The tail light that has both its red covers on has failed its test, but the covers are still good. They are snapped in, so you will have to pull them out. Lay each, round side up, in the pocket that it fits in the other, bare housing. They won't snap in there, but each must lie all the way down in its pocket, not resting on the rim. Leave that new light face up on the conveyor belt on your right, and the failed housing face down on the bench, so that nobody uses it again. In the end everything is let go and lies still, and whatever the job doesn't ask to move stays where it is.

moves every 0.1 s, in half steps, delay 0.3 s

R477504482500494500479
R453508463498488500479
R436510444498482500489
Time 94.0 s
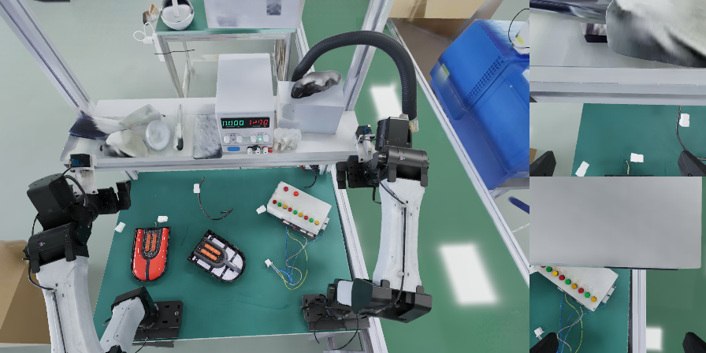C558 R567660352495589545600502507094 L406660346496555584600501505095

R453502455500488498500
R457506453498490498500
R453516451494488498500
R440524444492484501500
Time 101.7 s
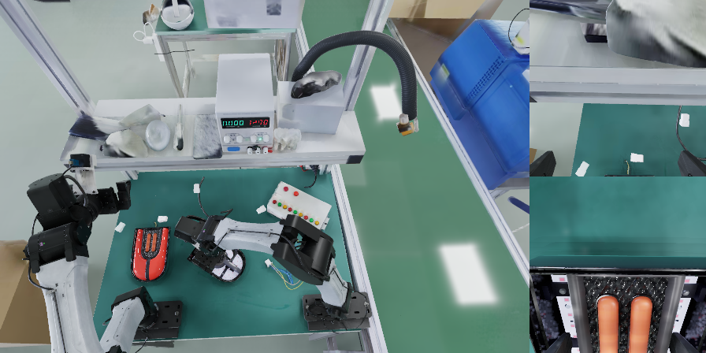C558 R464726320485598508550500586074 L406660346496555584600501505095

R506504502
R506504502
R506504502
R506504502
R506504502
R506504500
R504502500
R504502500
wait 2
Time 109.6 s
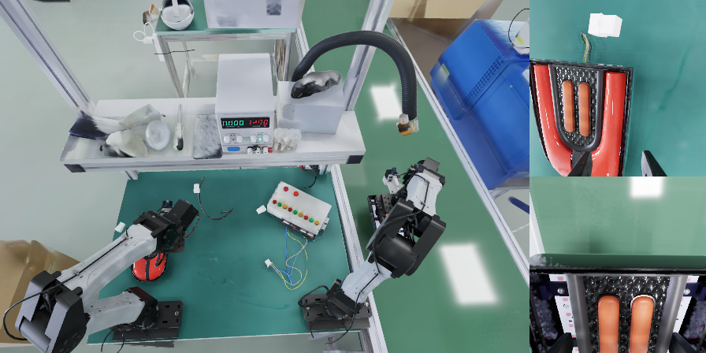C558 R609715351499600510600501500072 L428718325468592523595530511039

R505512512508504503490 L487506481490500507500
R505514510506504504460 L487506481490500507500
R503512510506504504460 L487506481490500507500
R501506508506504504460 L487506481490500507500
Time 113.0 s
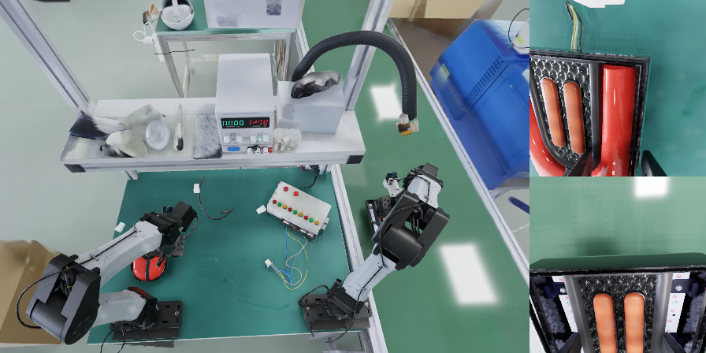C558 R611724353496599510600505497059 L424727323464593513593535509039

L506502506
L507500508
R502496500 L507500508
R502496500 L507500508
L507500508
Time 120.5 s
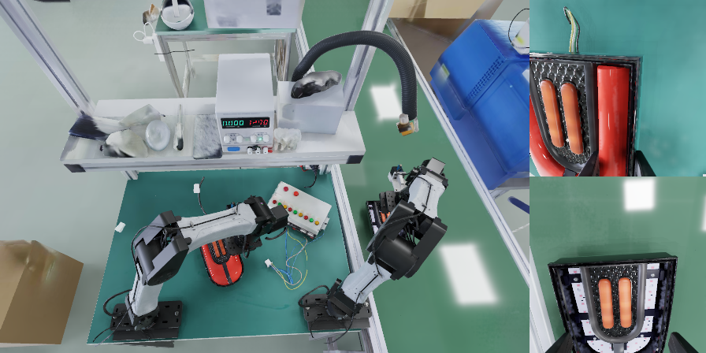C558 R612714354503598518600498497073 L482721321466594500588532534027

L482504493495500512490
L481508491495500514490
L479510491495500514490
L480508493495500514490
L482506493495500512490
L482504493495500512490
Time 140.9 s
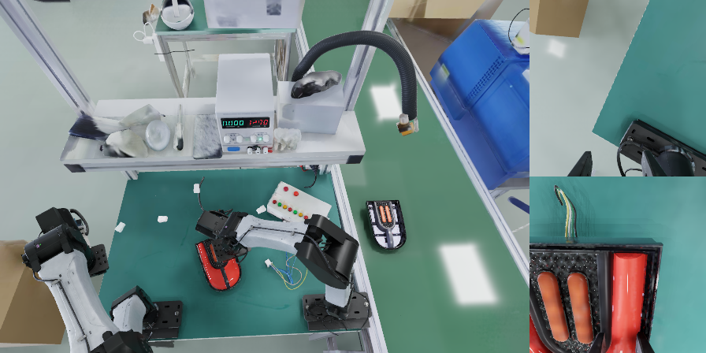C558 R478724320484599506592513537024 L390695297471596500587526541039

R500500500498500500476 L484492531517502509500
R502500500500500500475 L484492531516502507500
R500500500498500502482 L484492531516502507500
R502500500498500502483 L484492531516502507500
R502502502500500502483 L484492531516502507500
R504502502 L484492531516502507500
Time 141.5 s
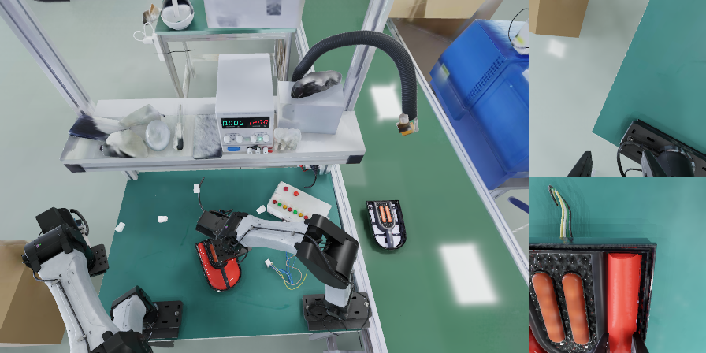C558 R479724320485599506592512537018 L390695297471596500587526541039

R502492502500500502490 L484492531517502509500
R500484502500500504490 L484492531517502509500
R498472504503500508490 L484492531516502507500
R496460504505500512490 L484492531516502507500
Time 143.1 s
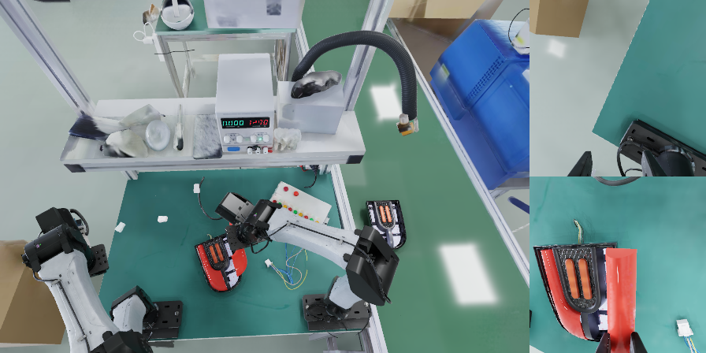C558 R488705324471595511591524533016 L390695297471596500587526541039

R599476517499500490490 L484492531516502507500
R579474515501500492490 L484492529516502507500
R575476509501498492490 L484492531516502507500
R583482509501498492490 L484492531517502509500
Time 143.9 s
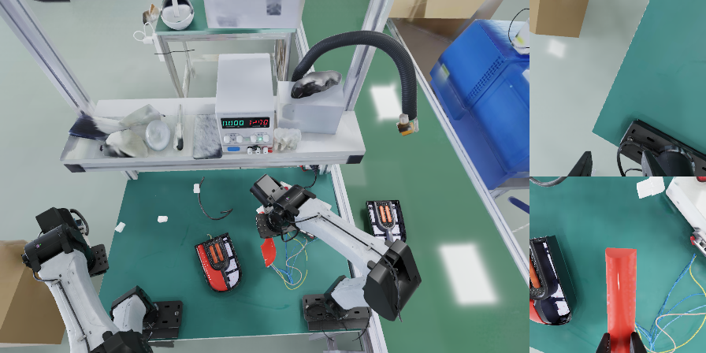C558 R510702330478597509595519526016 L390695297471596500587526541039

R595484508501500490490 L484492531517502509500
R576484505503498492490 L484492531517502509500
R574484499503496490490 L484492531516502507500
R582486499501496490490 L484492531516502507500
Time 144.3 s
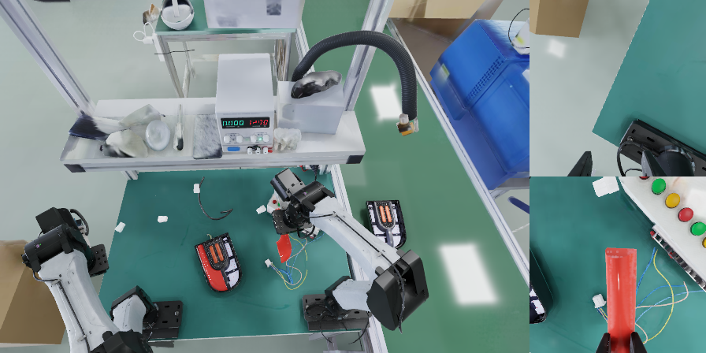C558 R522701333481598510596516523016 L390695297471596500587526541039

R596486502501500488490 L484492531516502507500
R602486501503500488490 L484492531517502509500
R600486497503498488490 L484492531516502507500
R596488496503496488490 L484492531516502507500
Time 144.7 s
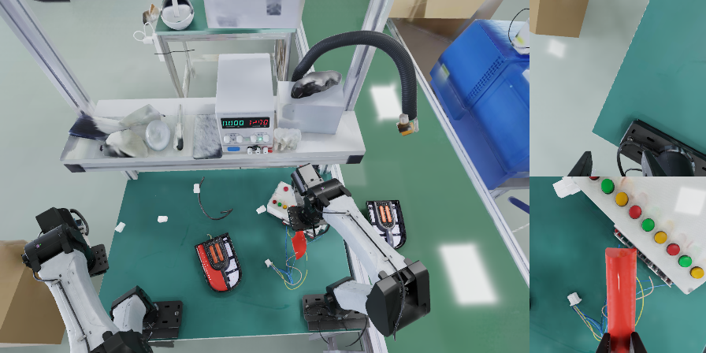C558 R534701335485598510597513519016 L390695297471596500587526541039

R596488496501496486490 L484492531516502507500
R594488496501496486490 L484492531517502509500
R592488496501496486490 L484492531517502509500
R592488498501496486490 L486494529515502507500
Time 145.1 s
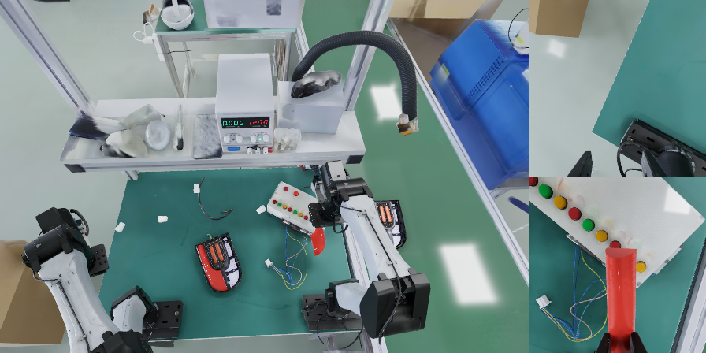C558 R549701337488599512598510514016 L390695297471596500587526541039

R592490502499496486490 L488494525512502505500
R595490506499496486490 L488494525512502505500
R569484507499494488490 L490494525512502505500
R571478513503494488490 L490494525512502505500
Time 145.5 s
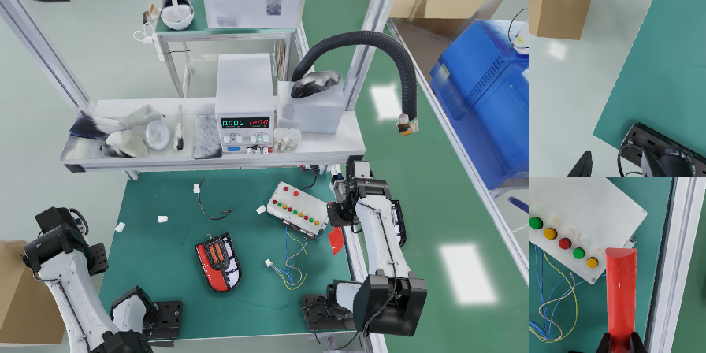C558 R563701337493599513599506510016 L390695298470595501587527541039

R577478517503496488490 L490494525512502505500
R594480520503498486490 L487494523512502505500
R575482517503498488490 L487494523512502505500
R575482517503496488490 L490494525512502505500
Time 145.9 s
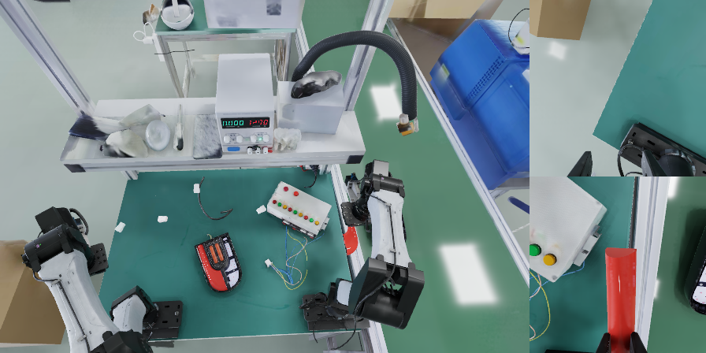C558 R574703338496599510600503509016 L390695298470595501587527541039

R581480519503498488490 L490494525512502505500
R594482520503500488490 L490494525512502505500
R575482515503500488490 L487494523512502505500
R575484515501498488490 L487494523512502505500
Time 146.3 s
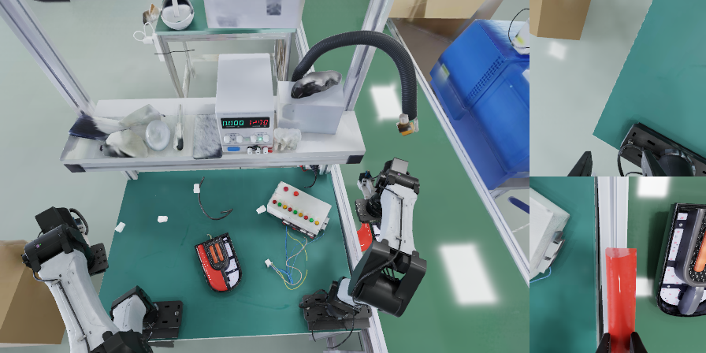C558 R585703341499600510600500507016 L390695298470595501587527541039

R581484515501498488490 L490494525512502505500
R595488518501500488490 L490494525512502505500
R577488511501500490490 L490494525512502505500
R575492511501500490490 L487494523512502505500
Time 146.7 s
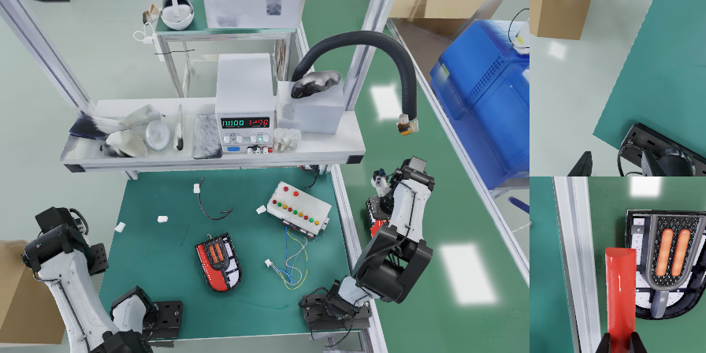C558 R597704343502599510600497504016 L390695298470595501587527541039

R577496513501500490490 L489494523512502505500
R581500513499500490490 L490494525512502505500
R577500511499502490490 L490494525512502505500
R559502508501500490490 L490494525512502505500
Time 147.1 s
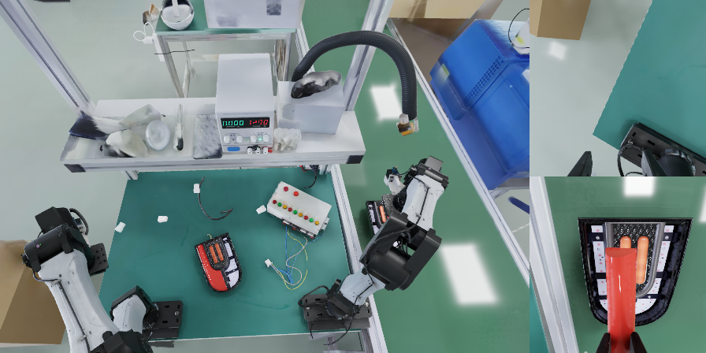C558 R608706346505599510600495502016 L390695298470595501587527541039

R545504507501500490490 L487494523512502505500
R534504504501498492490 L487494523512502505500
R530508500500500494490 L490494525512502505500
R526508496 L490494525512502505500
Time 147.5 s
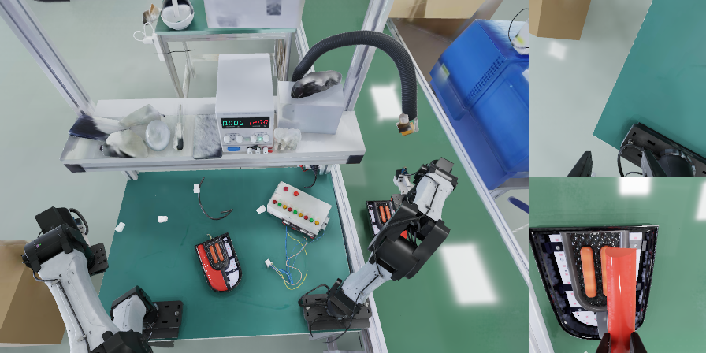C558 R617710348506599509600493500016 L390695298470595501587527541039

R524508494 L490494525512502505500
R520508493 L487494523512502505500
R519508491 L487494523512502505500
R519508491 L490494525512502505500
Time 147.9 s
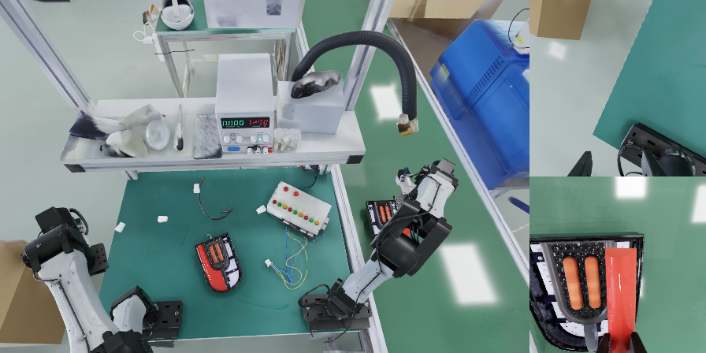C558 R620713349508599511600492500016 L390695298470595501587527541039

R517504489 L490494525512502505500
R513500489 L490494525512502505500
R509496489 L487494523512502505500
R509494489 L487494523512502505500
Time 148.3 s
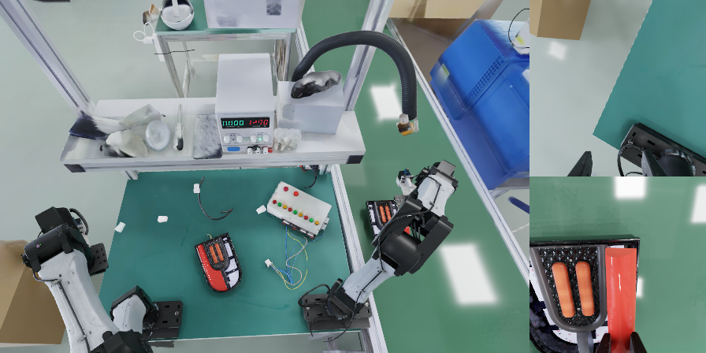C558 R622715350508599511600492500016 L390695298470595501587527541039

R509494487 L490494525512502505500
R509494487 L490494525512502505500
R509494487 L490494525512502505500
R509494487 L487494523512502505500
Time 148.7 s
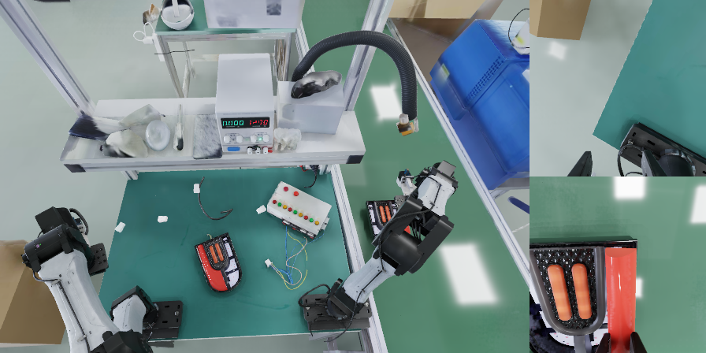C558 R622715350509599511600491500016 L390695298470595501587527541039

R507494487 L487494523512502505500
R507494489 L491496521510502505500
R504494494 L493496518510502503500
R504494496 L493496516508502503500
R504494496 L493496516508500503500
R502494496 L493496516508502503500
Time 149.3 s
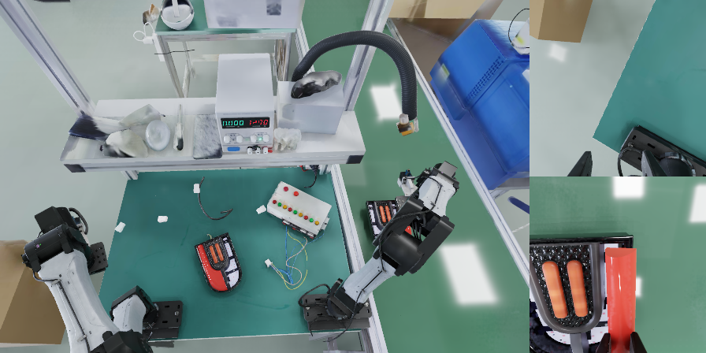C558 R623715349509599511600491500016 L389694299469595503587527541039

R502494496 L493496516508500503500
R502494496 L493496516508500503500
R502494498 L493496516508502503500
R502494498 L493496515508500503500
R502494498 L493496515508500503500
R502494498 L493496515508500503500
R502494498 L493496516508502503500
R504494498 L493496516508502503500
R504494500 L495496514508502503500
R504494502 L495496512506500502500
R504494504 L497498510506500502500
R504494504 L497498510506500502500
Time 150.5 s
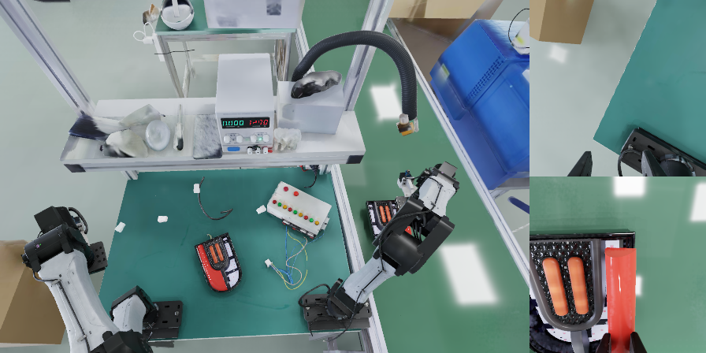C558 R623716348509599510600491500016 L389694299469595503587527542039

R502494504 L497498510506502502500
R502496502 L497498510506502502500
R502496502 L497498510506502502500
R502500500502504500490 L497498512506502502500
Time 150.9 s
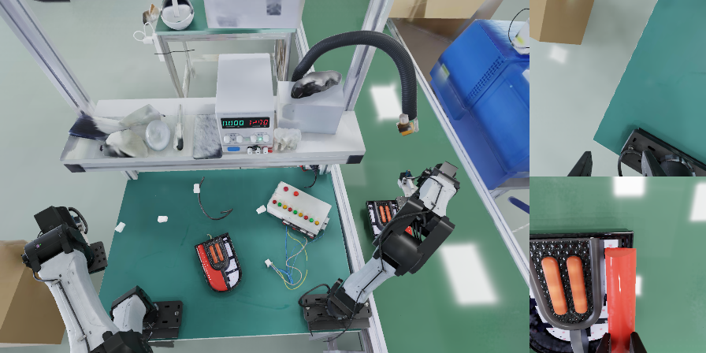C558 R623715348509599510600491500016 L389694299469595504587527542039

R504504498504508502490 L497498510506502502500
R502512498502508504490 L497498510506502502500
R500518498500506506490 L497498510506502502500
R496522498498504506490 L497498510506502502500
R494524498498504506490 L497498510506502502500
R494524498498504506490 L497498508
R494524498498504506490 L496498506
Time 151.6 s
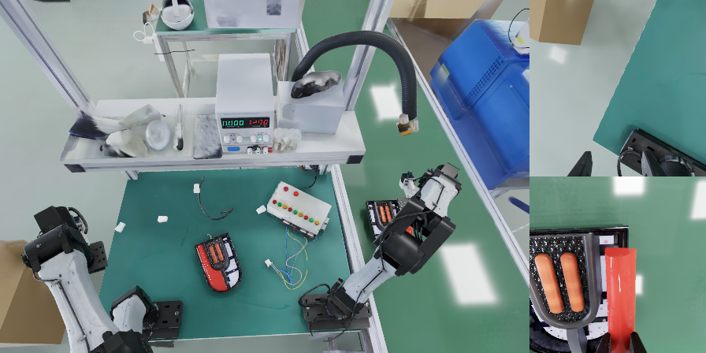C558 R624716347508599509600492499015 L389694300469595504587527542039

R492522499498504506490 L496498506
R492518499500504506490 L498498506
R494512500 L498498506
R494510500 L496498506
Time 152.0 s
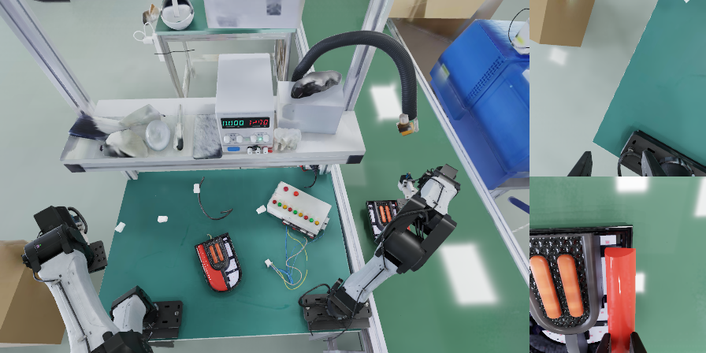C558 R623718347507600507600493499015 L388694300468595505587527542039

R492510501 L496498506
R492510501 L498498506
R492510501 L498498506
R492510501 L498498506
R492510501 L498498506
R492510501 L498498506
R494510500 L498498506
R496506500 L498498504
R498504500 L498500504
hold
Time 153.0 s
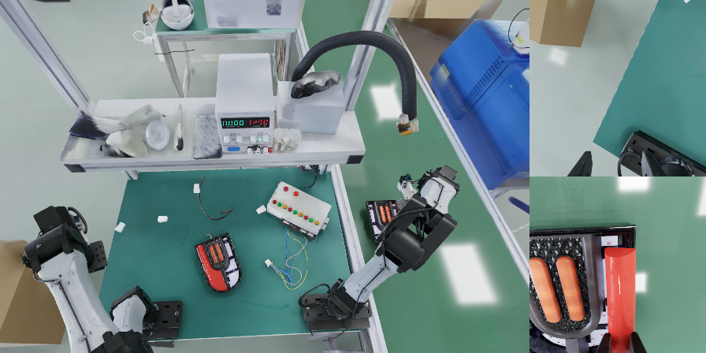C558 R623720347506600507600494498015 L388694300468595505587527542039

R498510498498502502490
R498518498496504504490
R496522496494504504490
R496520496494502504490
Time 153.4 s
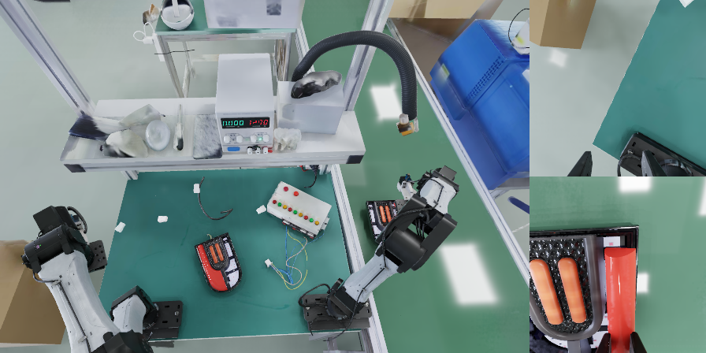C558 R623720347505600508600495497015 L388694301468594506587527542039

R494514498496500504490
R492510501498500506490
R488504499498500506490
R486502495499500508490
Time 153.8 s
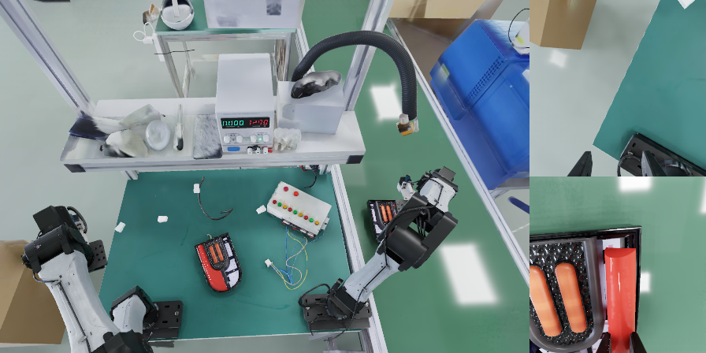C558 R623722348504600507600496496015 L388694301468594507587527542039

R486500495498500506490
R488500495498500506490
R492500503502500504490
R495498510506498504490
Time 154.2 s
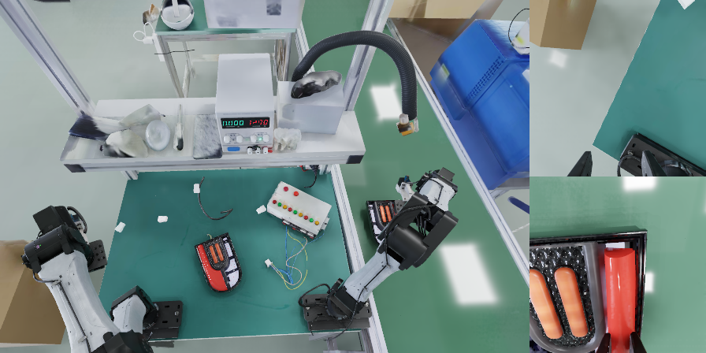C558 R622723348502600507600499496015 L388694301468594507587527542039

R497498516508498503490
R497498520510498503490
R497496522512498503490
R498496524512498503490
